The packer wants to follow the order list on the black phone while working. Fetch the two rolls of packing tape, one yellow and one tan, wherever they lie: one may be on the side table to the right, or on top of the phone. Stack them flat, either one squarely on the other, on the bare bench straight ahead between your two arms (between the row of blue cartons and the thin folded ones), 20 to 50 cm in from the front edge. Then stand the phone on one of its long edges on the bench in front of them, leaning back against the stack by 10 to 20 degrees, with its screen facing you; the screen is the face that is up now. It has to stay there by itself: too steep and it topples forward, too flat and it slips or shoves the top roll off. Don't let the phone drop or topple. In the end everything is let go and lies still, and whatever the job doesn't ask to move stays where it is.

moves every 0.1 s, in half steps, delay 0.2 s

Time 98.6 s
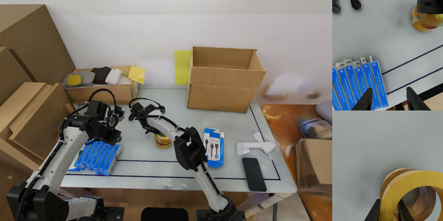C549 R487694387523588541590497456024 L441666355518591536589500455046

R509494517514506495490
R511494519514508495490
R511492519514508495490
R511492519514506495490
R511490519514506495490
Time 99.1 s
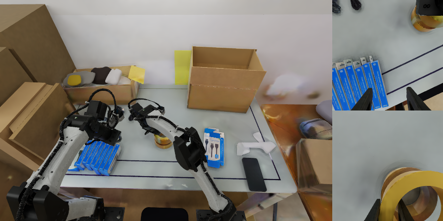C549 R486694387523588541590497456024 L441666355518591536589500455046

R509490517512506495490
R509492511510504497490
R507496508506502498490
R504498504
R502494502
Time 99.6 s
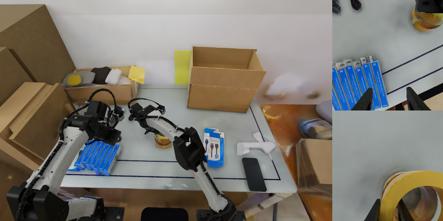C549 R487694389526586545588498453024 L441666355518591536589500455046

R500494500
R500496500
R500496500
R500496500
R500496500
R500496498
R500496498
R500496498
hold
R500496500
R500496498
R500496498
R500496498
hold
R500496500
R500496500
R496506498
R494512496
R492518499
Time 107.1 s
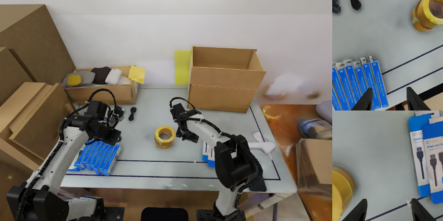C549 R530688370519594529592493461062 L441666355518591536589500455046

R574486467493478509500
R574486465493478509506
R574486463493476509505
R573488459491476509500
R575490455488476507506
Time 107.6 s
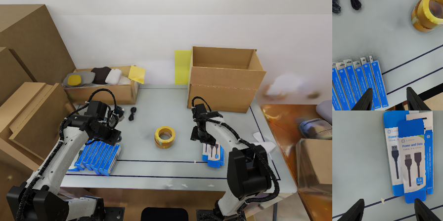C549 R548688364514596522594494467071 L441666355518591536589500455046

R573492453488476507506
R573494447486474507500
R573492445486474507505
R571492445487474509505
R569492445487474509500
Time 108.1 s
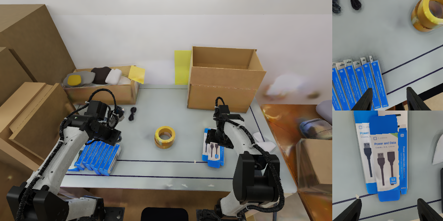C549 R565688358509598516596495473079 L441666355518591536589500455046

R567492448487472509506
R567492450487472509506
R567490454487474509500
R569490459489474509500
R570490463489476509500
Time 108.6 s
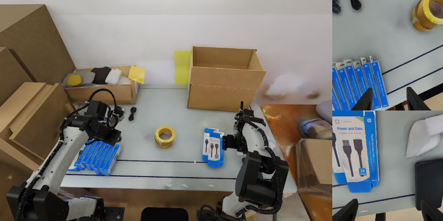C549 R583689349506600508598496480088 L441666355518591536589500455046

R570492463491476509500
R566494466493478509506
R556496468494480506506
R544496475496482506500
R533494480498484506500
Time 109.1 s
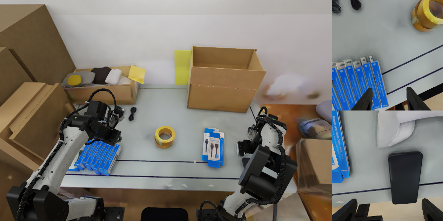C549 R599689342503600501599497486091 L441666355518591536589500455046

R529492484498486506500
R517492489500490504500
R509496491500492504500
R506500494500492504500
R508506493500494504500
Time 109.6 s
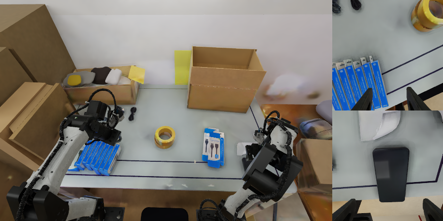C549 R607690339502600499600498491093 L441666355518591536589500455046

R510510493500494504500
R510512495502496504500
R510512495
R508510497
R502510498502496504500
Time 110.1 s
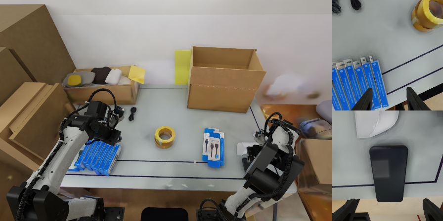C549 R608692337501600498600499492093 L441666355518591536589500455046

R498510498502494504500
R496508498502496504500
R496506496
R496506496
R496504498
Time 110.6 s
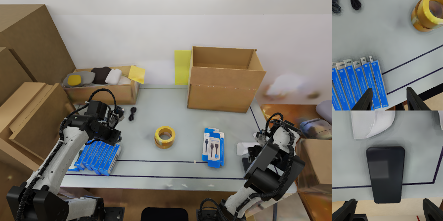C549 R610692338501600498600498493093 L441666355518591536589500455046

R496502500
hold
hold
hold
hold
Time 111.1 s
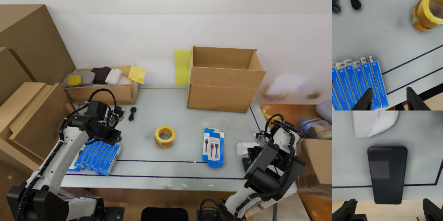C549 R609693337500600499600500494093 L441666355518591536589500455046

hold
L521508515498500500505
L542516529498500500505
L561522546494500502500
L572518559496498504500
L571510568498494504500
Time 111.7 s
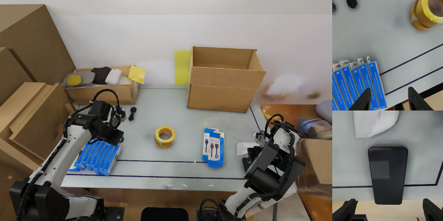C549 R609693337499600499600501494093 L444669356518593532589499453050

L548502553502492502500
L545504551502492502500
L551510551498494504500
L570516560494496504500
L553516543494496504500
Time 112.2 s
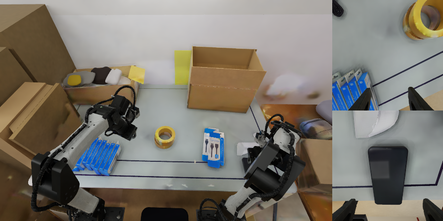C549 R609693337499600499600501494093 L456672365516595528588499453050

L547518537492496505505
L548516535490496507505
L563520546488498507500
L548524529488498507500
L541532519487496509500
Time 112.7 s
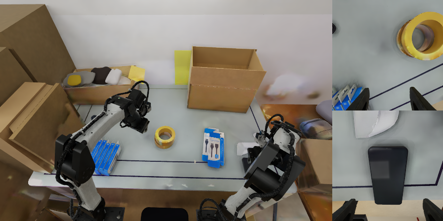C549 R609693337499600499600501494093 L469674375514596525588499452054

L535528518487496509500
L540524523489496509500
L535528518488498507500
L525528508489498509500
L512522499490496507500
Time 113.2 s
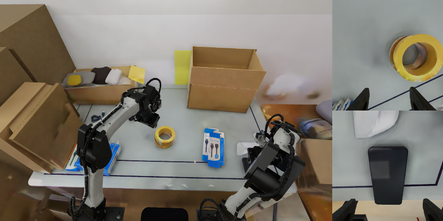C549 R609693337499600499600501494093 L479678383513597521587499451054

L508522497492496507500
L506524496492498507500
L508528499494498506500
L510530501494498504500
L510530501494498504500
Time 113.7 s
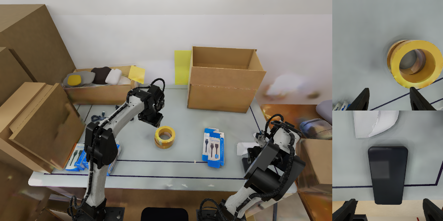C549 R609693337499600499600501494093 L482680385511598519588499452054

L510530503494498504500
L510526503494498504500
L508522501
L506516500
L504514498
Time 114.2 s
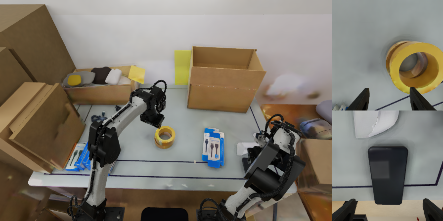C549 R609693337499600499600501494093 L483684386510598517588499452054

L504512498
L504514496
L504514496
L502514496
L500508496
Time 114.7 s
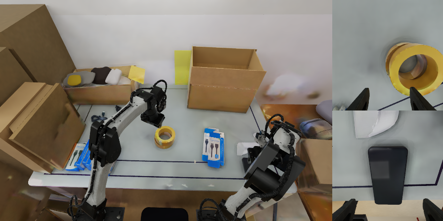C549 R609693337499600499600500494093 L484684386510598517588499452054

L498502498
hold
hold
hold
hold
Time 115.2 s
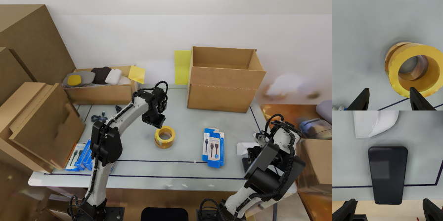C549 R609693337499600499600500494093 L484685386509598516588500453054

hold
L502526500
L502546502
L502548500
L504550506
L509542513506500498500
L509544513506500498500
L509542511
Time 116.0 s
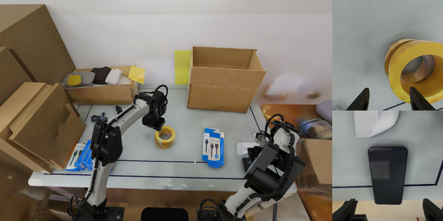C549 R609693337499600499600500494093 L484691385507599514588500453054

L509538511
L507534510
L507534508
L507534508
L504530506
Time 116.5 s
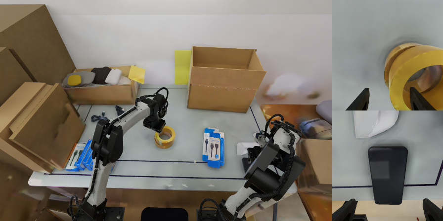C549 R609693337499600499600500494093 L484696386508599515588500453054

L504526504
L502524504
L502522504
L502520502
L502520500
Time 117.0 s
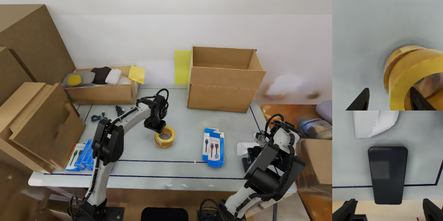C549 R609693337499600499600500494093 L485698387508598516588500453054

L502518500
L502518500500500500460
L500518500500500500460
L500514500500500500464
L500512500500500498479
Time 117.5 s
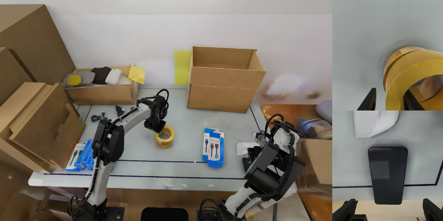C549 R609693337499600499600500494093 L485699387508598516588500453029

L500512500500500498479
L500512500500500498479
L500512500
L500512500
L500512500
L500512500
L500512500
L500512500
L500512500
L500512500
L500512500500500500531
L500512500500500500531
L500510500500500500525
hold
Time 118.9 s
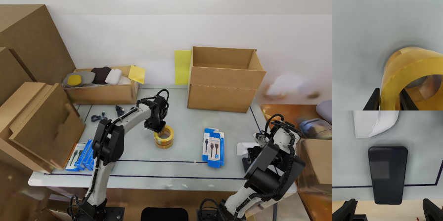C549 R609693337499600499600500494093 L485700387508598516588500453038

L502498504
L500498502
L498484498
L496470494
L495448490
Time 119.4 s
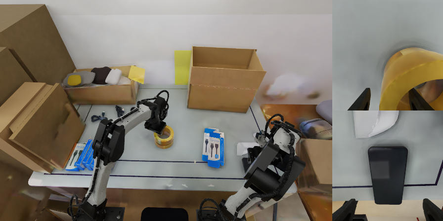C549 R609693337499600499600500494093 L485701387508598516588500453051

L493428488
L491406487
L489390481502502496500
R498524496 L478384469501510486500
R498550494 L469376460502518476500
R500572494 L465378456504526464500
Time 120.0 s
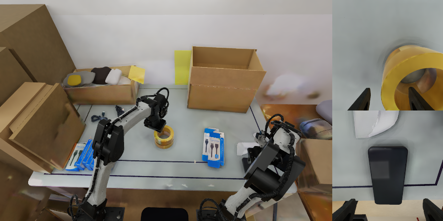C549 R609693337499600499600501494093 L485696386507599515588501452051

R506578504 L463394454501532458500
R513574513504498496500 L469416452501538454500
R515574515504498496500 L479430451499542452500
R515566515 L485430449503544450500
R511558513 L489420455506544445500
